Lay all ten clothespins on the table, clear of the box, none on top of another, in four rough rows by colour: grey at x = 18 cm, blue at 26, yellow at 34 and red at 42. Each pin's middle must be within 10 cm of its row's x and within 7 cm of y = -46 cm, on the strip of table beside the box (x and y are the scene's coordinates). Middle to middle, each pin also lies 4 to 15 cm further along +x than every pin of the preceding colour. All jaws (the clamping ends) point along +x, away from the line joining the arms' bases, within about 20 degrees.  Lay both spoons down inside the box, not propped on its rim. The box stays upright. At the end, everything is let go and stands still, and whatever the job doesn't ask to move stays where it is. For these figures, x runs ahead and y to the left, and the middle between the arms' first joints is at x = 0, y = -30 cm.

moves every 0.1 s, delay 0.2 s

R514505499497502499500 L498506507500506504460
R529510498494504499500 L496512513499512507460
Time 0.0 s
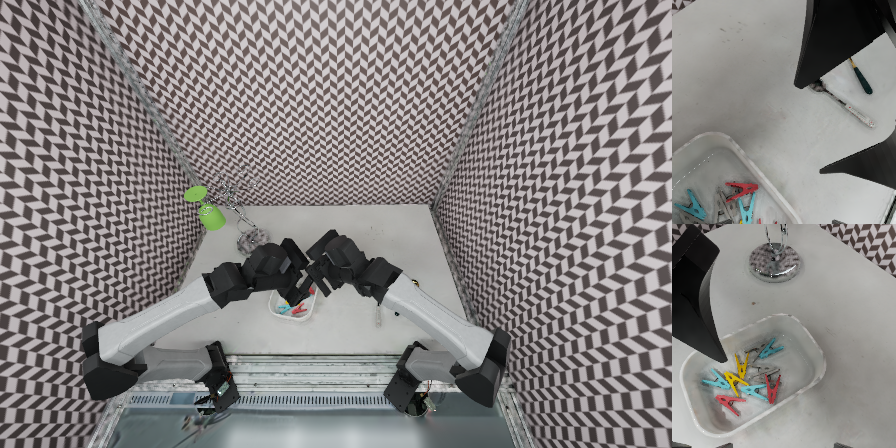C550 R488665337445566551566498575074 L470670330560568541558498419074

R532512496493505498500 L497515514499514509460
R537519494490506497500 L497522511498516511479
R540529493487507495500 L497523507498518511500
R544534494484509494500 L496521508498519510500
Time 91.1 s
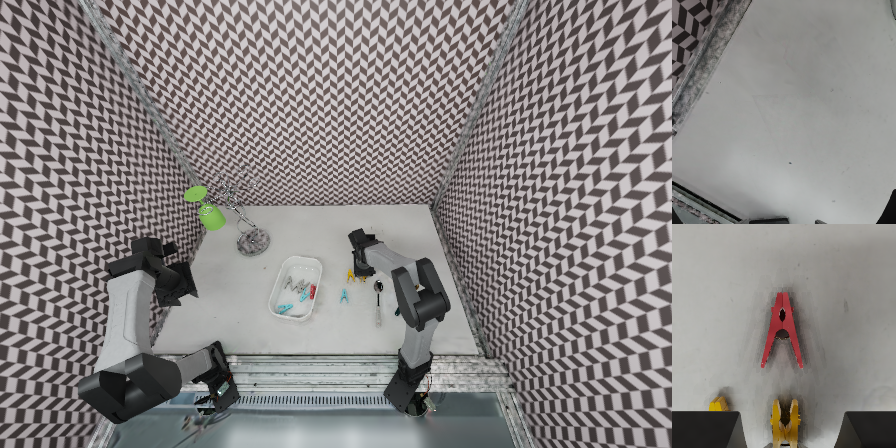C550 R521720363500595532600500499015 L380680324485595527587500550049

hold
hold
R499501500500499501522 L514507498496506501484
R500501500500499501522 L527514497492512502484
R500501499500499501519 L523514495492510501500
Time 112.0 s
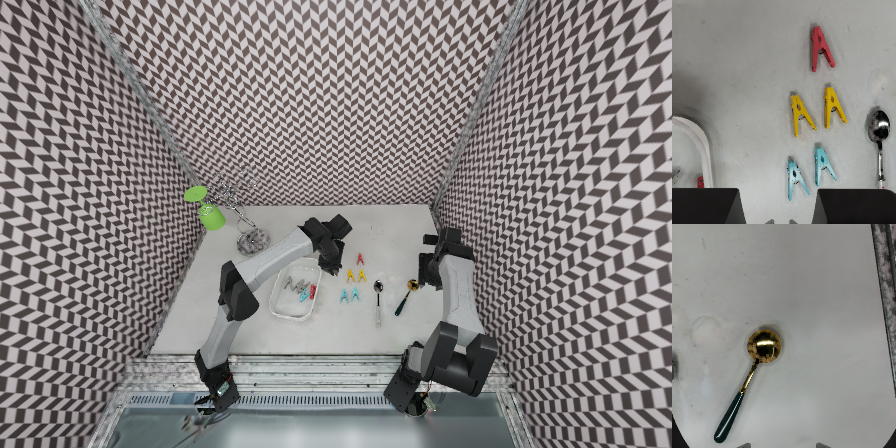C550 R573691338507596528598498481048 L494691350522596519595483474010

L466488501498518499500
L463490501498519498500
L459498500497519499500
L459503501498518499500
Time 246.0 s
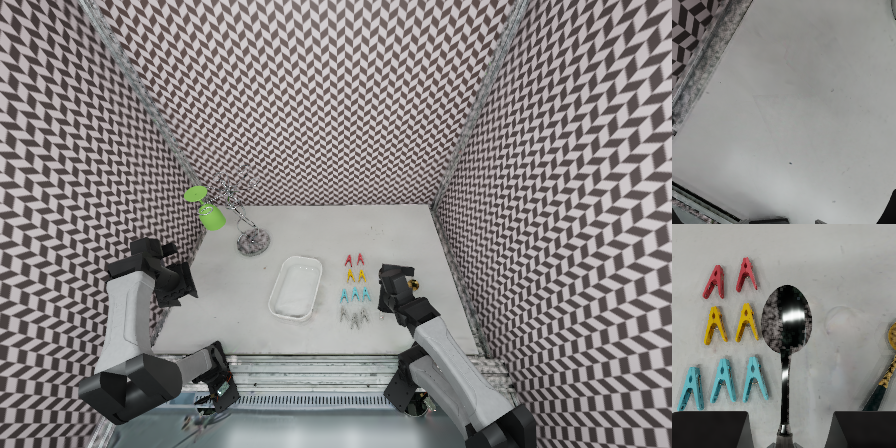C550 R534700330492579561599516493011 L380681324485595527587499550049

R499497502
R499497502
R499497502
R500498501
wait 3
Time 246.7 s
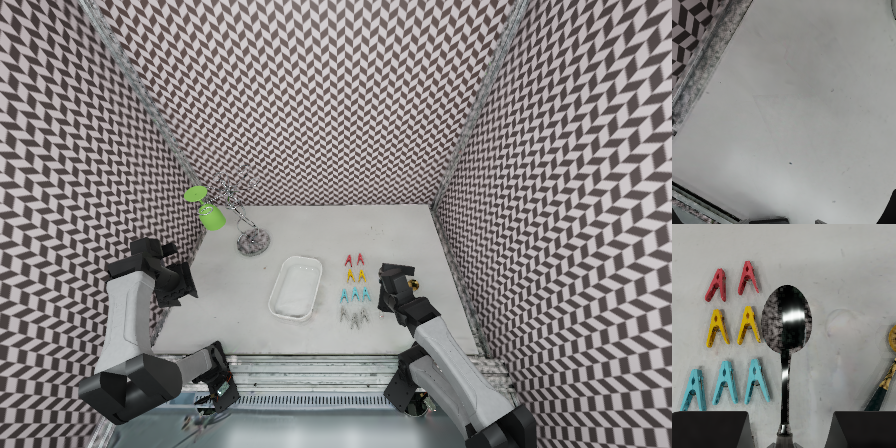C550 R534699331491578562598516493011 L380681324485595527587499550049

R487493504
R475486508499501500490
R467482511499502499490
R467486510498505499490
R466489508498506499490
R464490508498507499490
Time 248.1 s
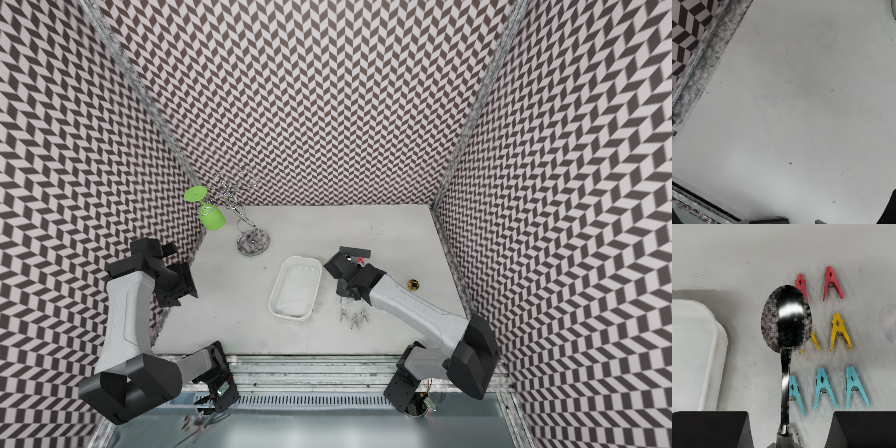C550 R502689337492583555599515492011 L380681324485595527587499550049

R471505504497503499490
R471505503497503499490
R468504503497503499490
R458505505497503499490
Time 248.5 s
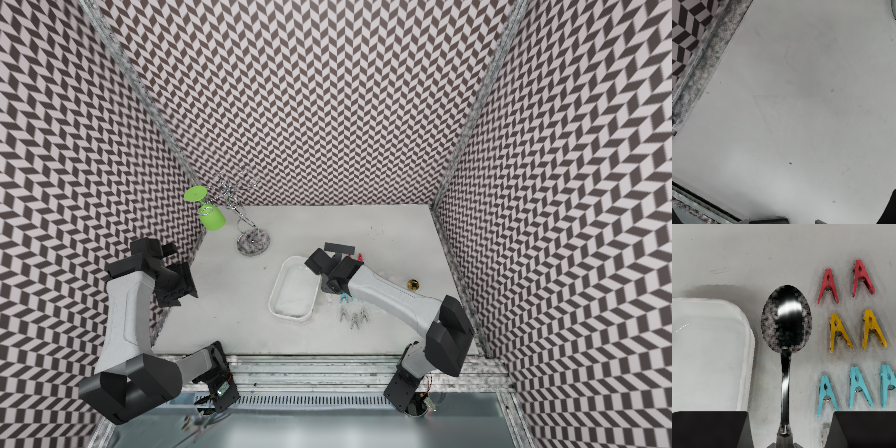C550 R491689339493585552598514489011 L380681324485595527587499550049

R471507503497503499490
R471507502496502499490
R468507500495502499490
R457507500494501501490
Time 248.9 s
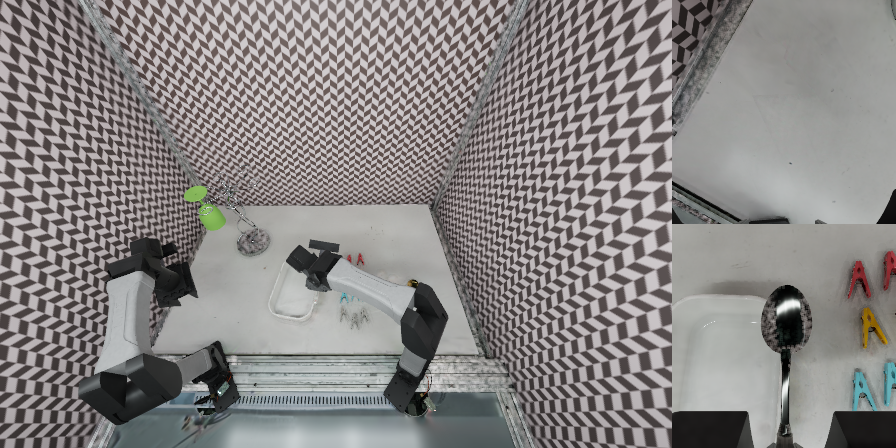C550 R479690340494587549598514487011 L380681324485595527587499550049

R469509496494500501490
R469511497494501500490
R466511498494501499490
R463512500495501500490
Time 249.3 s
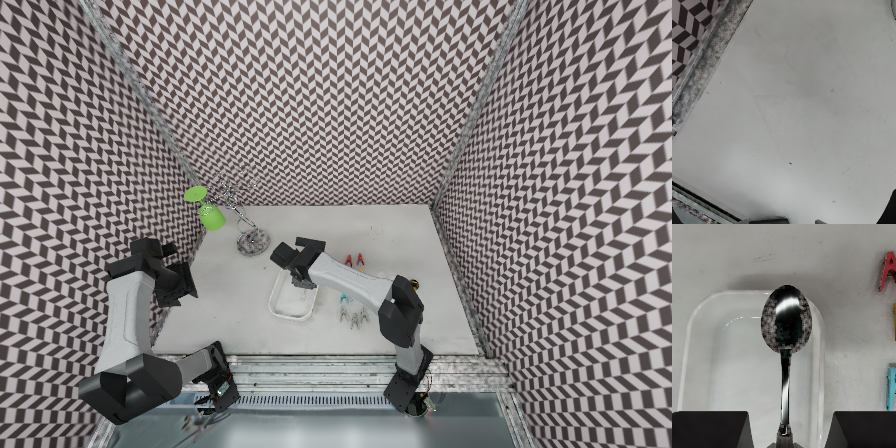C550 R468690342494589545598513485011 L380681324485595527587499550049

R465522498494501499490
R467528498493501499490
R474527498495501499490
R478533496495501499490
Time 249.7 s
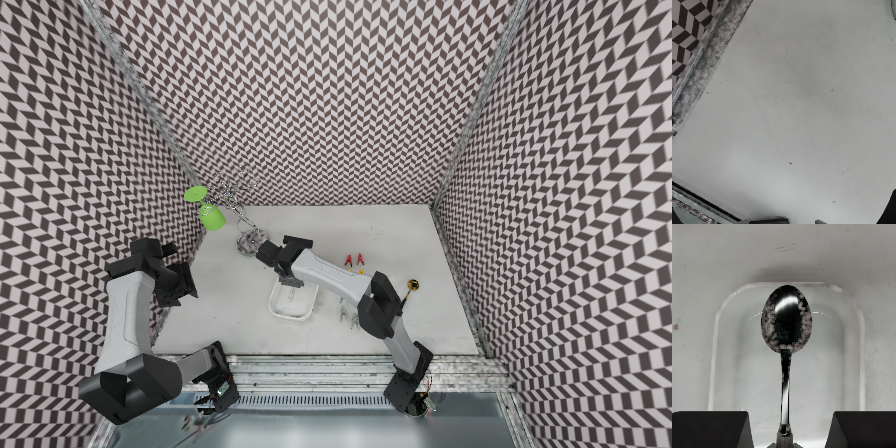C550 R457692343495591542598513484011 L380681324485595527587499550049

R479537497495501499490
R481542498495500500490
R485545497495500499490
R494535494496500498490
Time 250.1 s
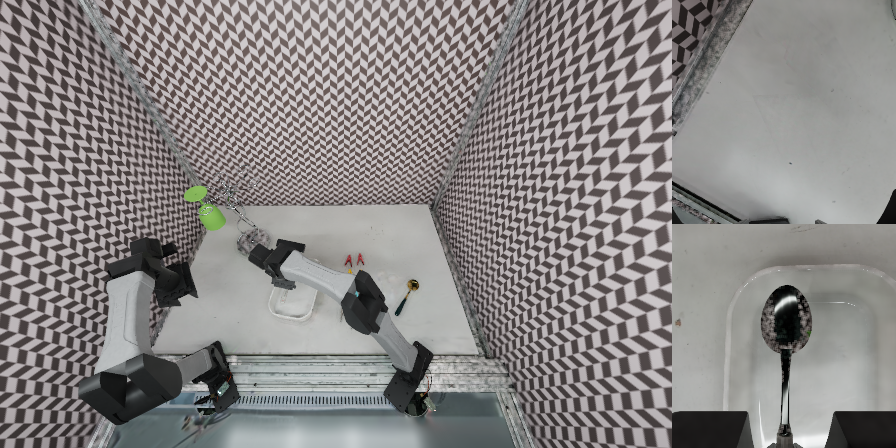C550 R450700344495592539597513482011 L380681324485595527587499550049

R503535491495500496490
R507537489495500494490
R510540487494500493490
R509539488494499493490
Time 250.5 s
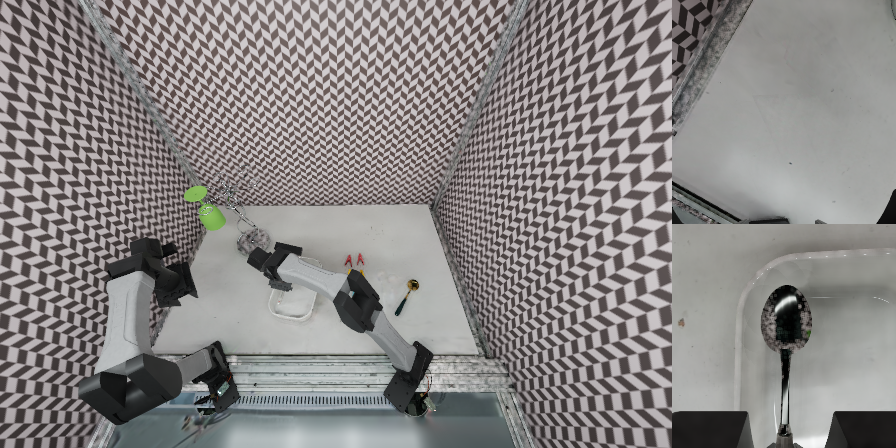C550 R446706345493592538597515481011 L380681324485595527587499550049

R509536488494499494490
R508534490495499495490
R509532492496499495490
R509531493496500495490
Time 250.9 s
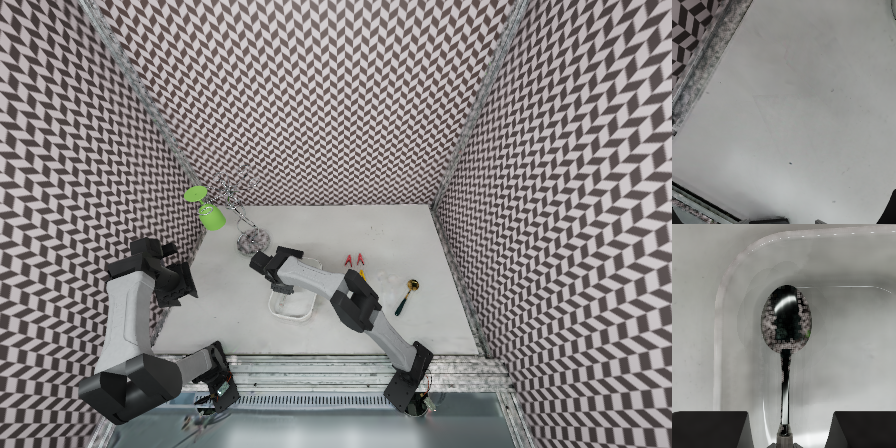C550 R447711344495593536597513480011 L380681324485595527587499550049

R510528493496500495490
R511525496497500496490
R512523498497500496490
R512521497497500496490
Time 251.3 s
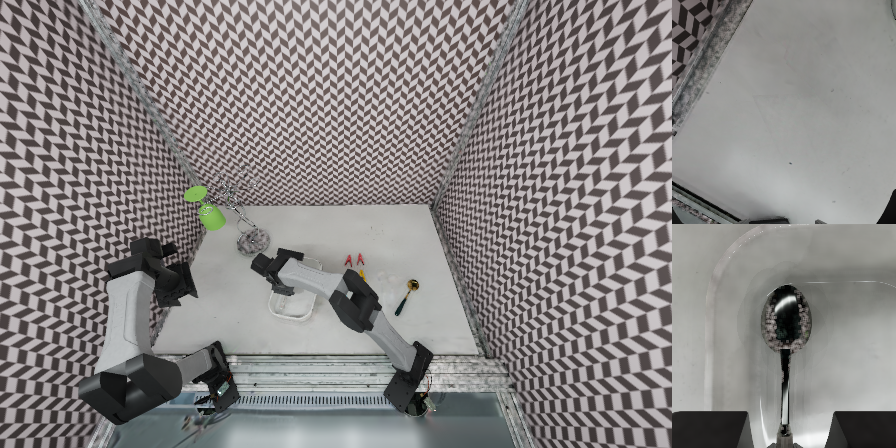C550 R447714344495593536597513481011 L380681324485595527587499550049

R510517496497499496490
R510516496497499496490
R510516496497500496490
R510516496497500496490
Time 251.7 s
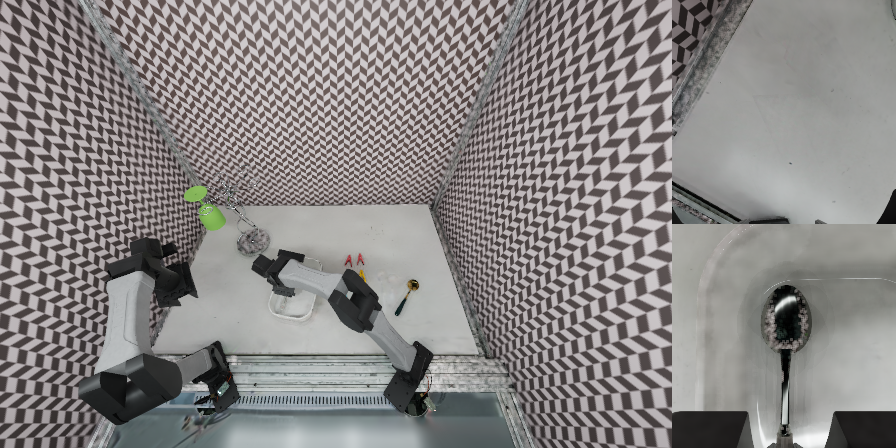C550 R447716344495593536597513481011 L380681324485595527587499550049

R510516496497500496490
R508513497498500497490
R505509499
R504506501
R502504501
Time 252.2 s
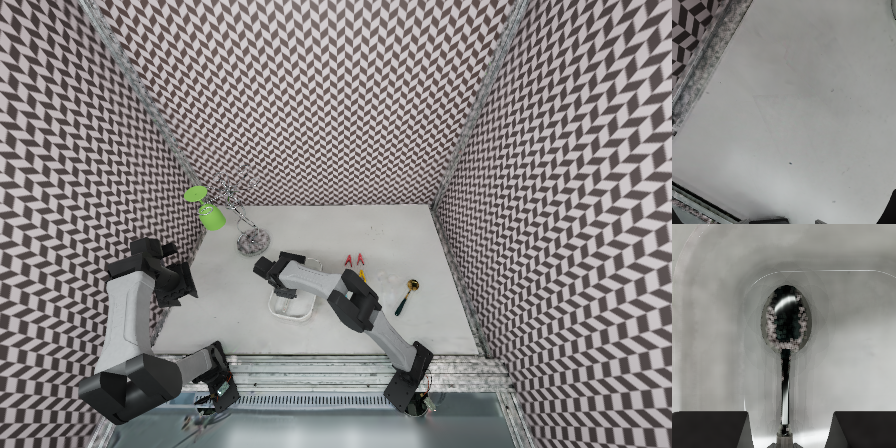C550 R449718343497594534598510480011 L380681324485595527587499550049

R502503500
R501502500
R500502500
hold
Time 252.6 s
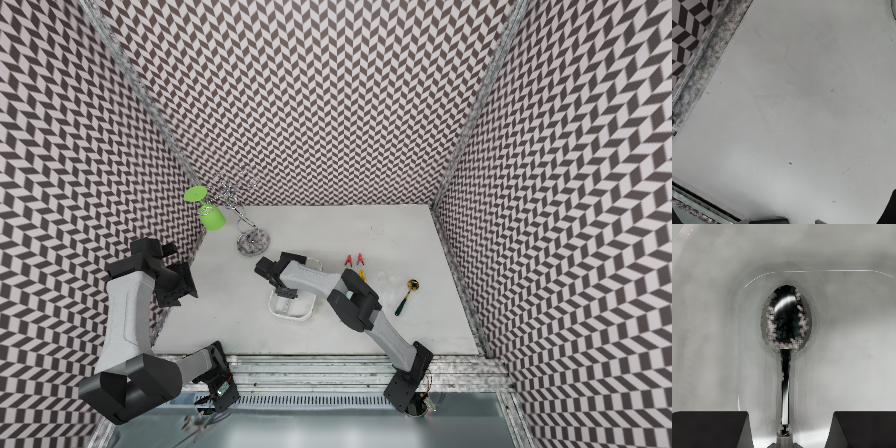C550 R450719343497594534597510480011 L380681324485595527587499550049

hold
hold
hold
hold
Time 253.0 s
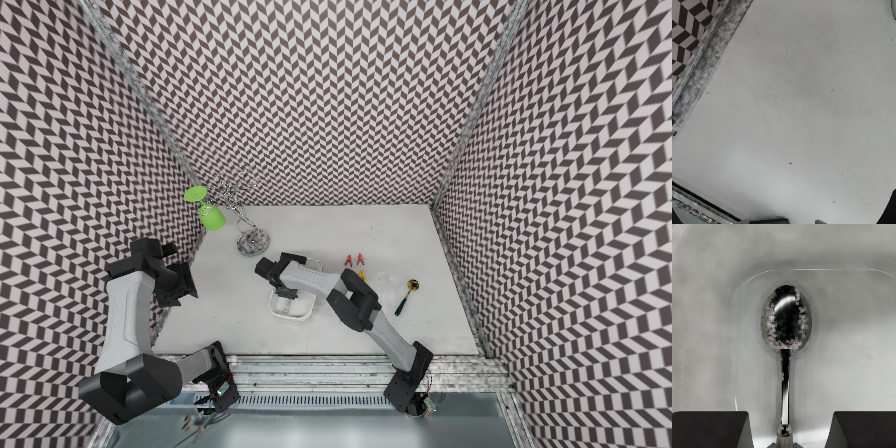C550 R450720343498594533598509480011 L380681324485595527587499550049

R499499500500500500529
R499499500500500500529
R499499500500500500525
hold
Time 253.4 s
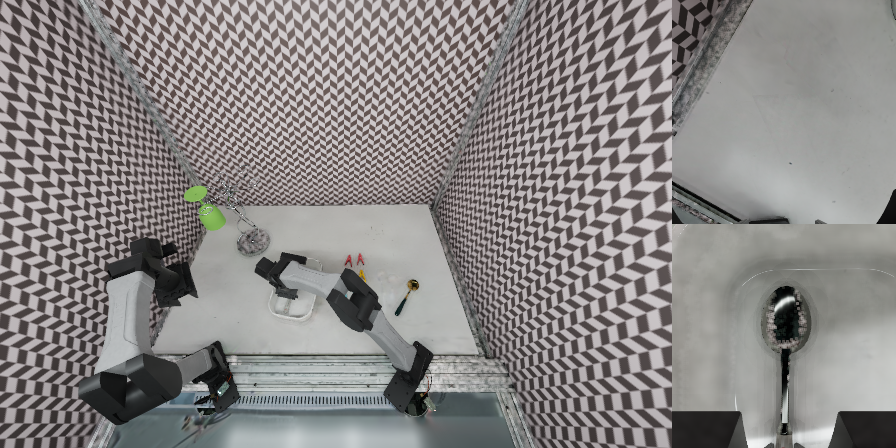C550 R450720343498594533598509480025 L380681324485595527587499550049

hold
R499498500
R499498500
R499498500
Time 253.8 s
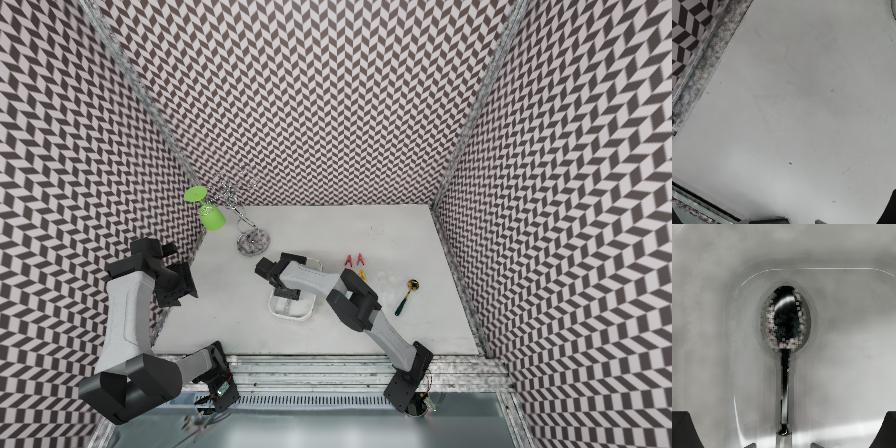C550 R450720343498594533598509480040 L380681324485595527587499550049

R496478502502500505500
R493458504505500508500
R493454504505500509500
R493451504505500510500
R498443503504501507500
R504438501502502504500
R513432503502505504500
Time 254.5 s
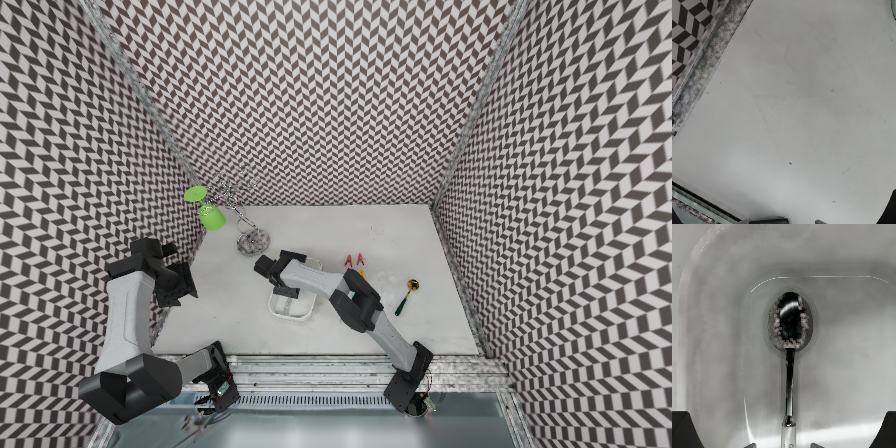C550 R450715343496594534597511480040 L380681324485595527587499550049

R520429506502507505500
R529436507503507506492
R531445508505507509492
R536454504504506508500
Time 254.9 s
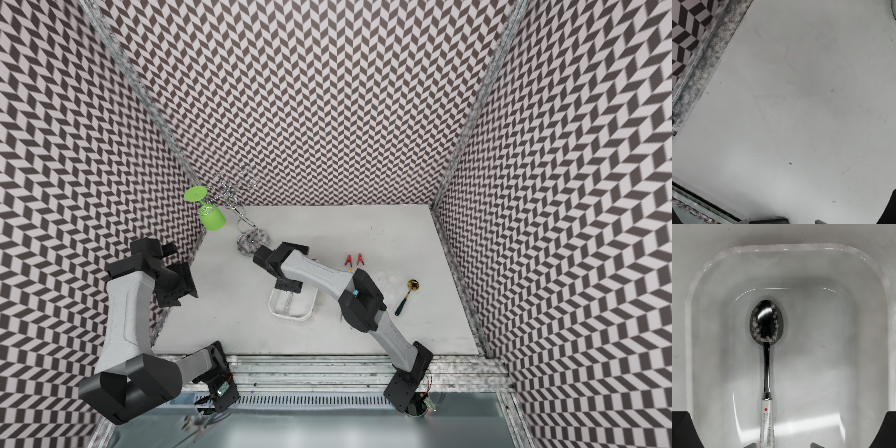C550 R456701342502595531597506478035 L380681324485595527587499550049

R532469500502505504500
R534484497501504502500
R540496494499504500500
R546499493499504499500
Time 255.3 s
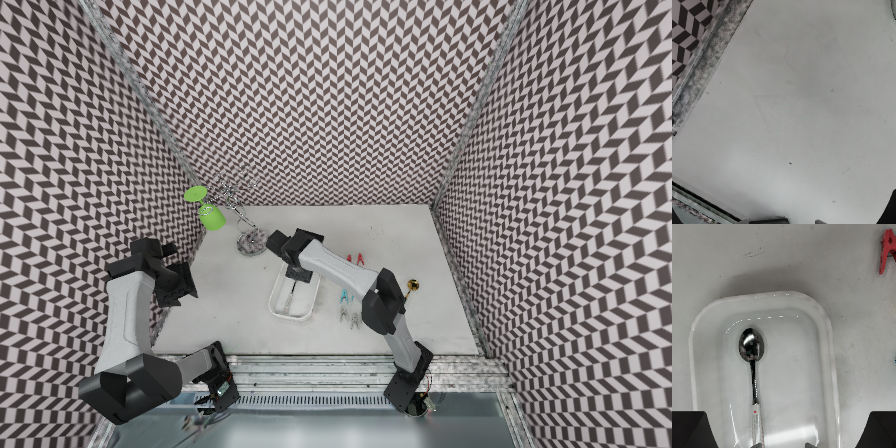C550 R466689345498594535595512471031 L380681324485595527587499550049

R536494496500503501500
R536490495501503502500
R538490494501504502500
R545492494501505501500
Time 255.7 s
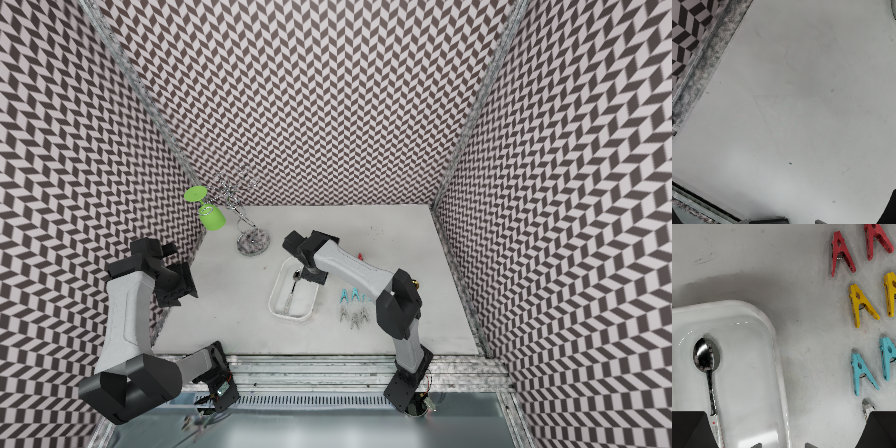C550 R478691344503595532594508466031 L380681324485595527587499550049

R547492495501505501500
R547493495501505501500
R546494494501504500500
R545496494501504500500
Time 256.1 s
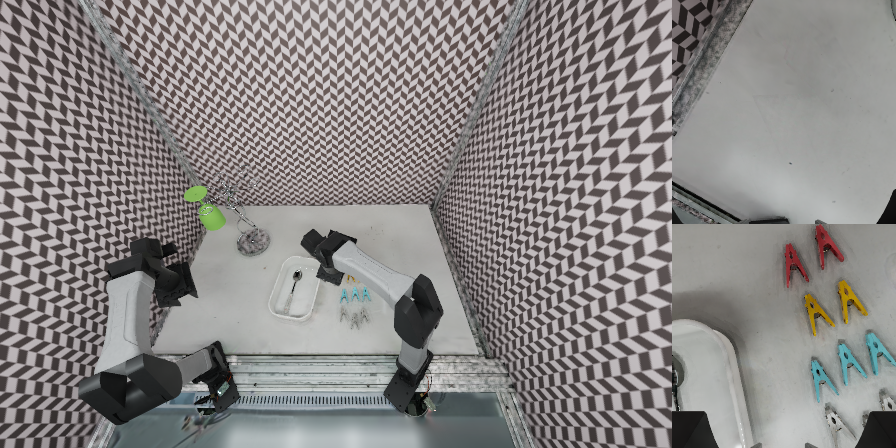C550 R492690343506595531591507460031 L380681324485595527587499550049

R545497493501504500500
R545497493501504500500
R545498493501503500500
R545499493502503500500
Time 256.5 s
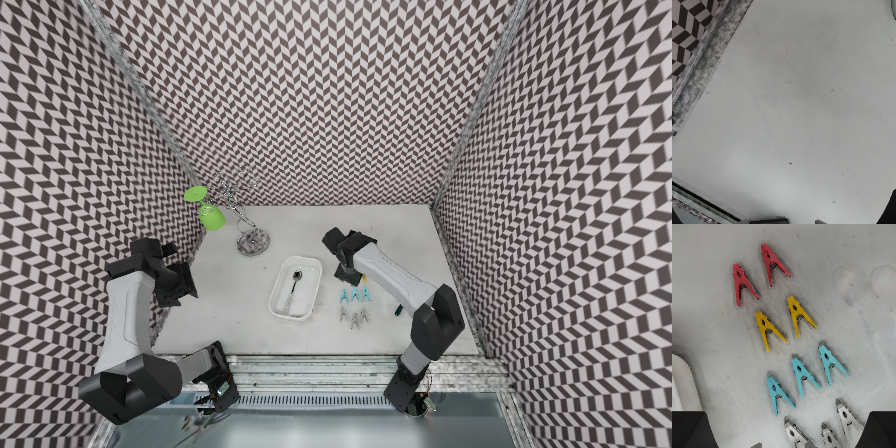C550 R507689343510595530588505454031 L380681324485595527587499550049

R540501493501502500500
R540503493501502499500
R541506493501502499500
R535506492
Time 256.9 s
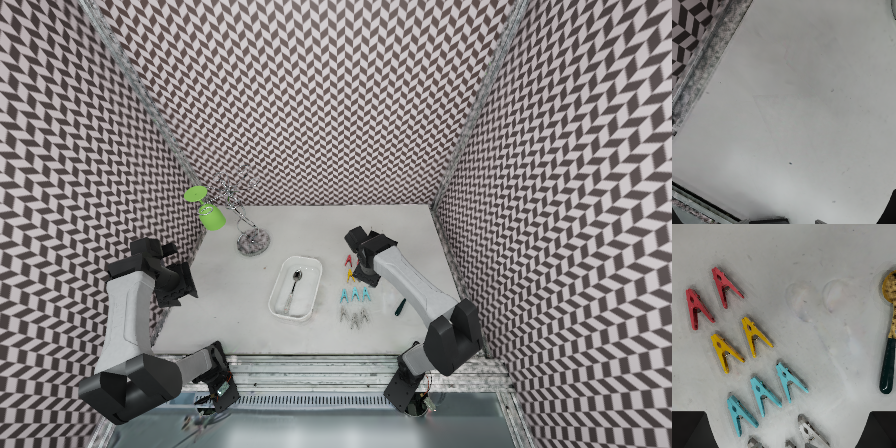C550 R522690342513595529585504448031 L380681324485595527587499550049

R535507492501501499500
R536509492501501499500
R529507492
R528508492501500499500
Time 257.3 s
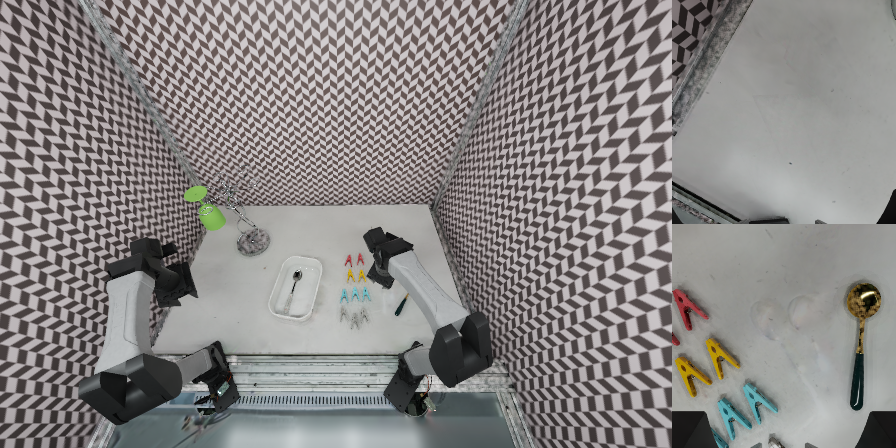C550 R534692342516595529583503444031 L380681324485595527587499550049

R529510493501499499500
R534512491501500499500
R532512491500500499500
R520507491
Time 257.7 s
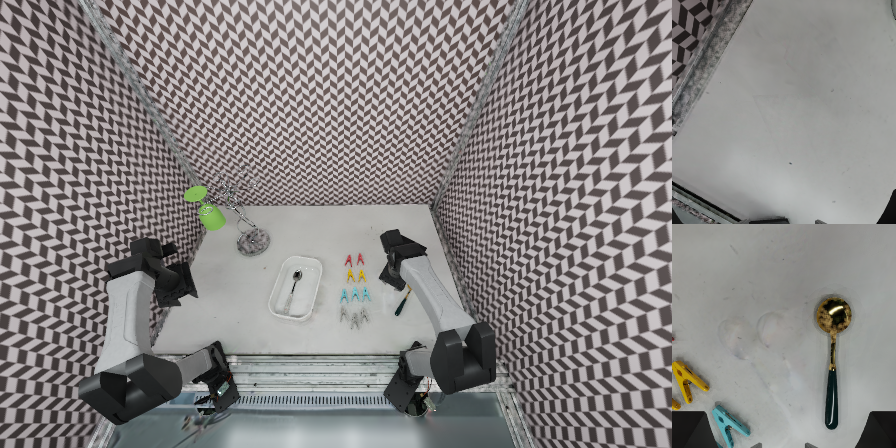C550 R544695342518594528580502441031 L380681324485595527587499550049

R515507492
R514508494502498500500
R512507493
R510508493
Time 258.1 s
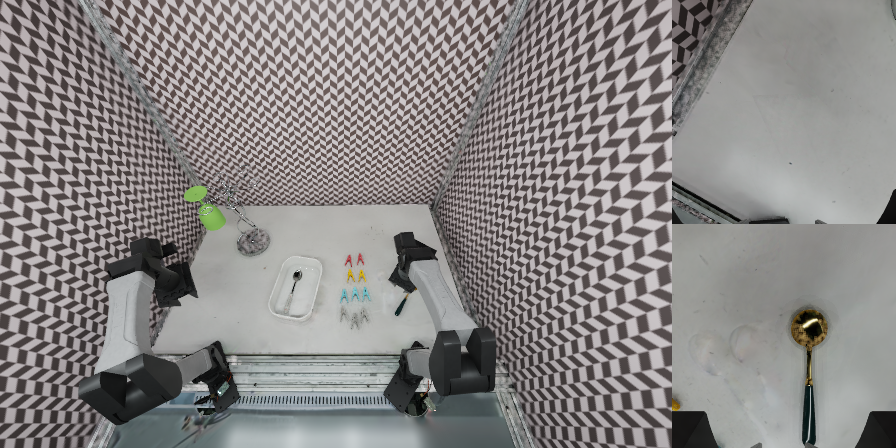C550 R552698341519594527580501440031 L380681324485595527587499550049

R508508494500499500500
R509509494
R506508494
R503510494
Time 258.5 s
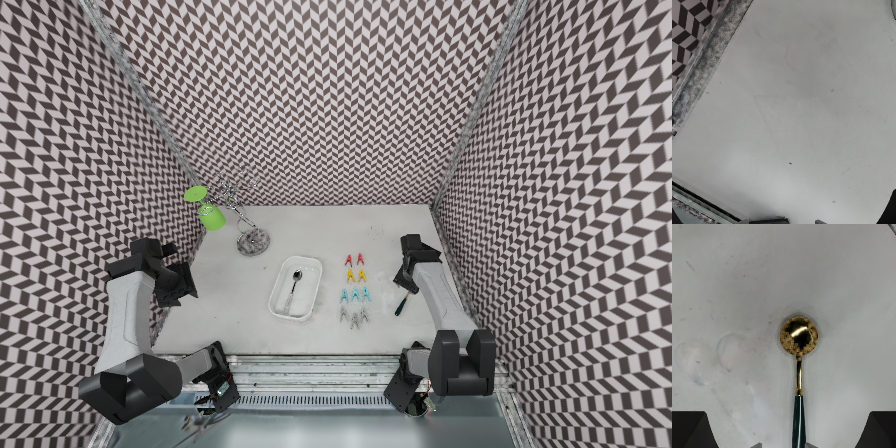C550 R556699341520594528580501440031 L380681324485595527587499550049

R502511494499499500500
R502513493
R502514494497500501500
R502513493497500501500
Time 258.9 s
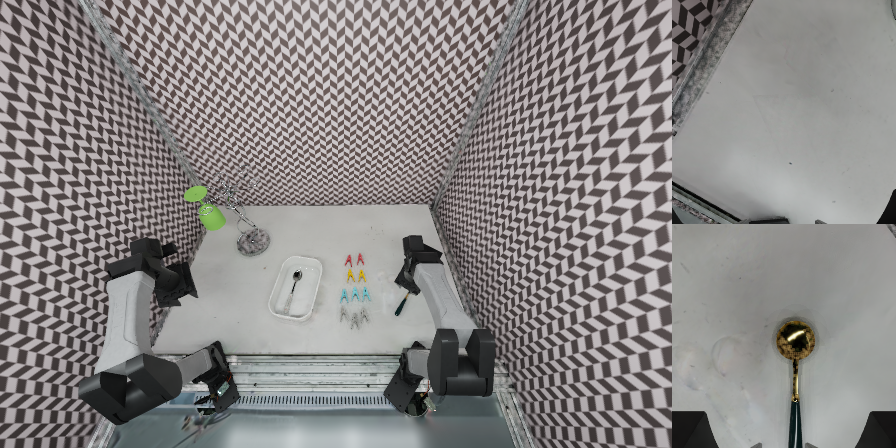C550 R557701341520594528580501440031 L380681324485595527587499550049

R501510494
R500507494
R500506494
R500506494
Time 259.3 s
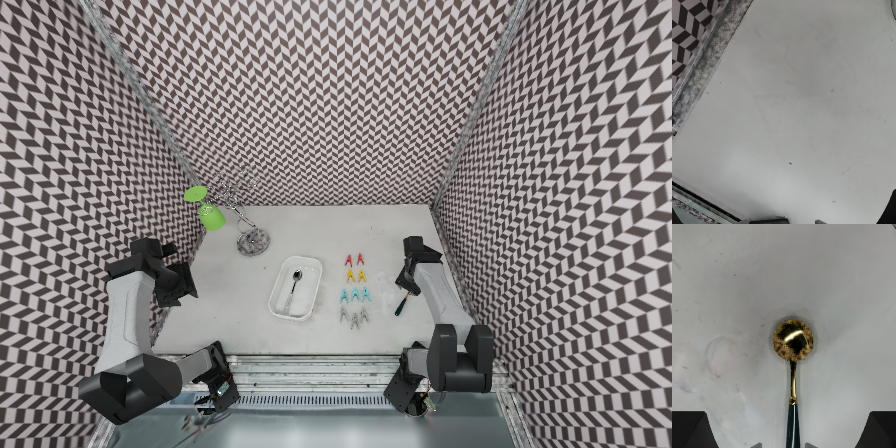C550 R557703341519595526580500440031 L380681324485595527587499550049

R500506494
R500504495
R500501498
hold
hold
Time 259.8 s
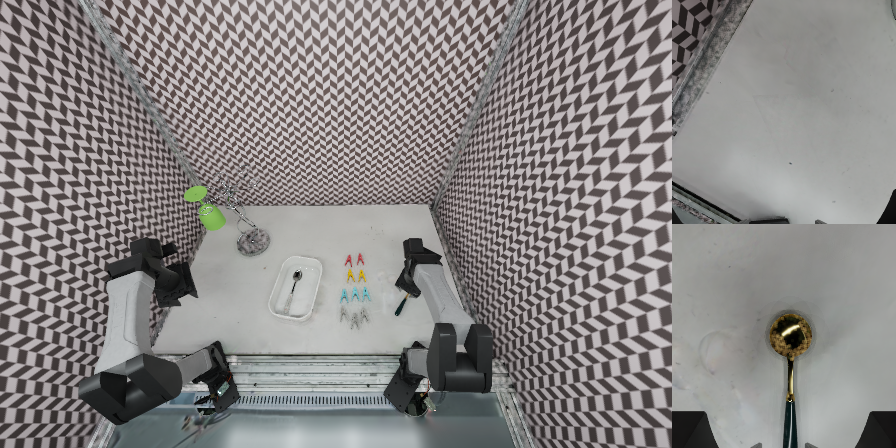C550 R557705340519595525580500440031 L380681324485595527587499550049

hold
hold
hold
hold
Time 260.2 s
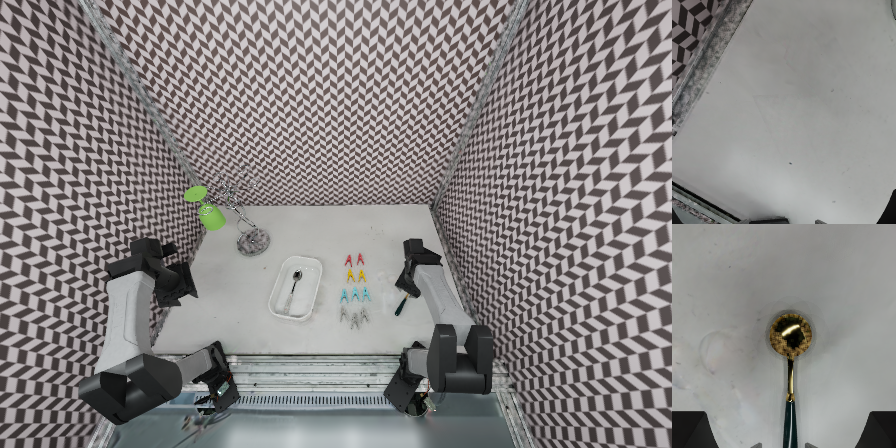C550 R557705339519595525580500440031 L380681324485595527587499550049

hold
R501513499498500500500
R503524498496500500500
R502523495495500500500
R502524494495499500500
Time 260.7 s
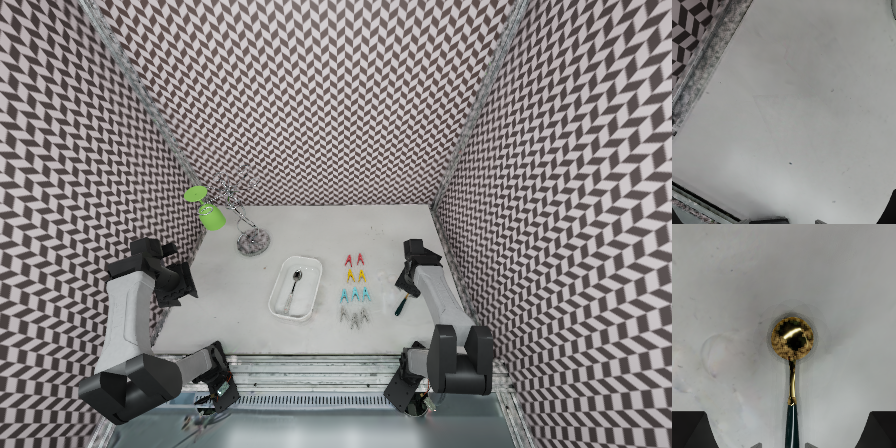C550 R558706340519594527580501440031 L380681324485595527587499550049

R502522497497499500500
R502519497496499500500
R502518495495499500500
R502516497497499500500
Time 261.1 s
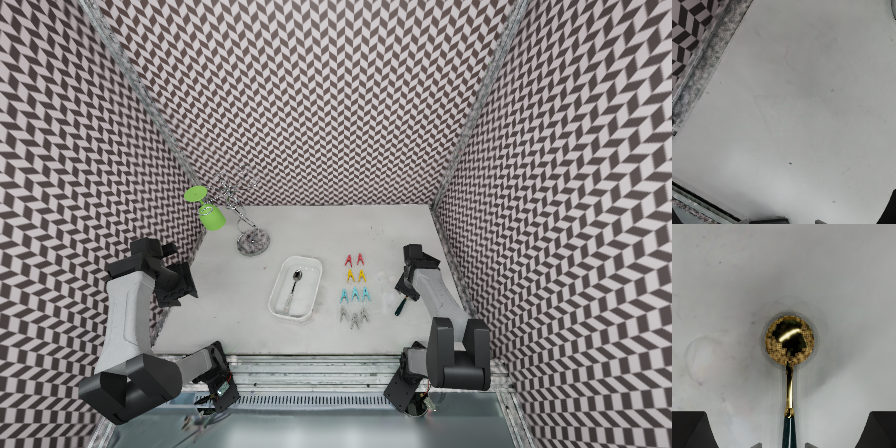C550 R558712340519595526580500440031 L380681324485595527587499550049

R501516497497500500500
R500513496496500500500
R501513497497500500500
R501512499
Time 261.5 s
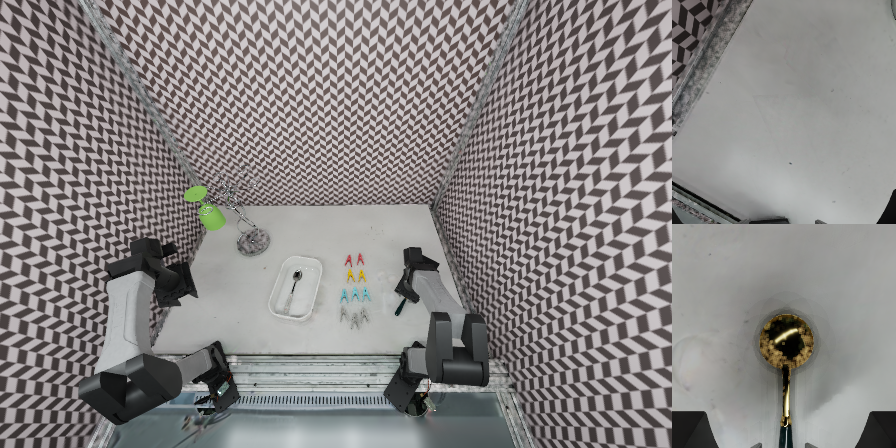C550 R559716339519595525580500440031 L380681324485595527587499550049

R501512498
R501511498498499500500
R501510499500499500500
R501508498
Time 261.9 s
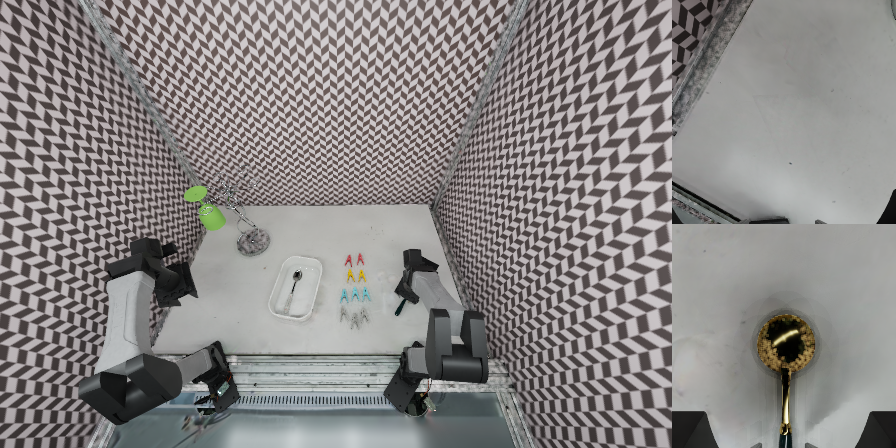C550 R559719340519595526580500440031 L380681324485595527587499550049

R500505497
R500503499
R499502500
R499502500
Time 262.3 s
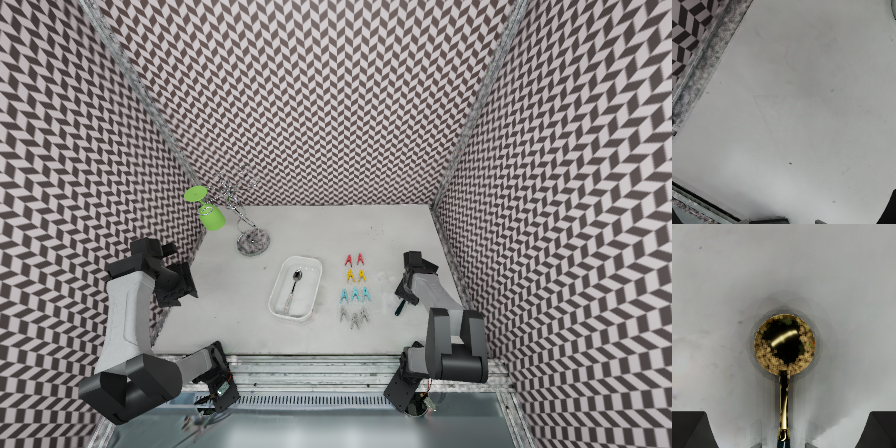C550 R560720339519594527581500441031 L380681324485595527587499550049

R499502500
R499502499
R500502500
hold
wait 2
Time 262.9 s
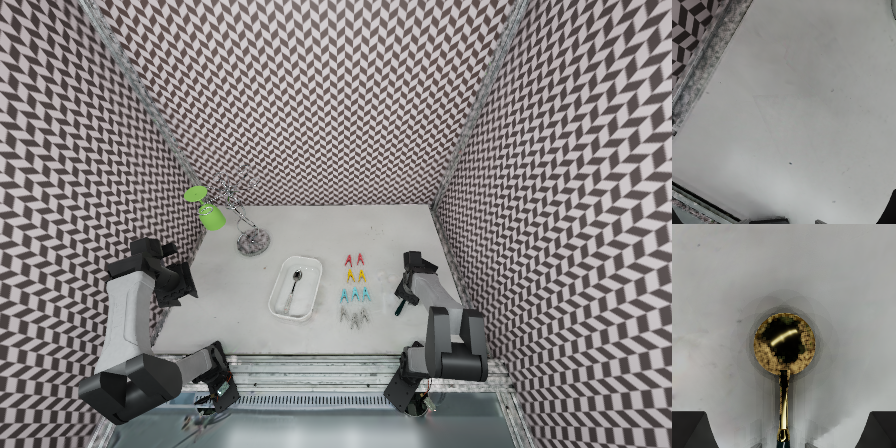C550 R560721339519595526581500441031 L380681324485595527587499550049

hold
hold
R500499501500500500470
R500499501500500500470
R500499501500500500485
